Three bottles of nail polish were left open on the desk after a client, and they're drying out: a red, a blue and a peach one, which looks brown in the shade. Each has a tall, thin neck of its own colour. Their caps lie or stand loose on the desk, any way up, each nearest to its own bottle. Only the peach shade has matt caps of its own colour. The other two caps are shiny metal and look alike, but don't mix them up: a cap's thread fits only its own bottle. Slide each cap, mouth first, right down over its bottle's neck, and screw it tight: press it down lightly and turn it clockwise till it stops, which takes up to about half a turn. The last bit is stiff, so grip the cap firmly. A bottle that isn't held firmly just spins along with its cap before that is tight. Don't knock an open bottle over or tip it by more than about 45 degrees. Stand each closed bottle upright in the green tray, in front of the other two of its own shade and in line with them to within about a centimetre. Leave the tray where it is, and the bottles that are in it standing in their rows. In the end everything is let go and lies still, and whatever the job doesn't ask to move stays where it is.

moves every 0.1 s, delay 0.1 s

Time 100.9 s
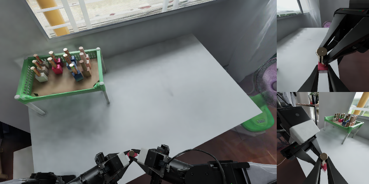C561 R496609264412528538538495592015 L497620264577533555556505418023

R500500500500500500490 L500500500500500500490
R500500500500500500490 L500500500500500500490
L502496499500502498490
R500502499
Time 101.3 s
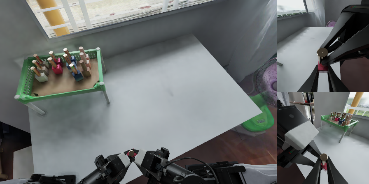C561 R495609264415530543543494590015 L497620264573534559561506421023

R500501502 L501498501
R500501503 L500498502501498498490
R500501503 L500497502501498498490
R500500503502503501490 L500497502501496498490
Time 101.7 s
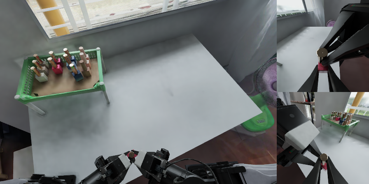C561 R495610263415531542543494590015 L497621264573534559560506421023

R500500503502504501490 L501497502501495498490
R500499503501505502490 L501496503501495498490
R500497503501506502490 L501495503501495498490
R500496503500506503490 L501494503501495498490
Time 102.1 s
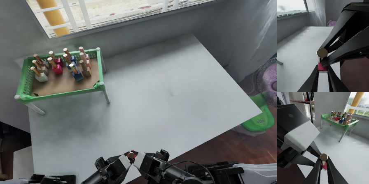C561 R495611263416530545545492589015 L497622264572534561563507423023

R500497503500506502490 L501494503501495498490
R500496504499506502490 L501493504500494498490
R500500500500500500490 L500500500500500500490
R500500500 L500500500
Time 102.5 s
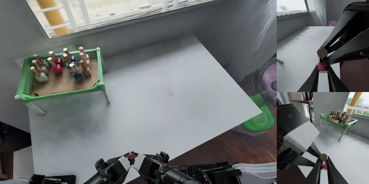C561 R495612262417531546546492589015 L497623263571534562564507423023

hold
hold
L500499501500500500532
L500499501500500500532
L500499501500500500525
